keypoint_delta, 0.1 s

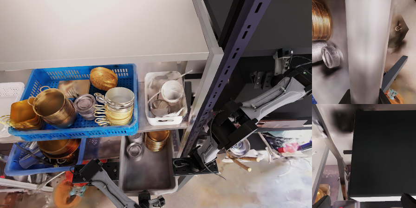R 438 534 475, -4 54 84, 100 -1 6, 92. L -63 1179 97, 3 76 65, 7 65 -76, 31. Camera 1307, 0 85 53, 100 0 0

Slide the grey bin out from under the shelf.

R500500500 L510492461498491505500534461
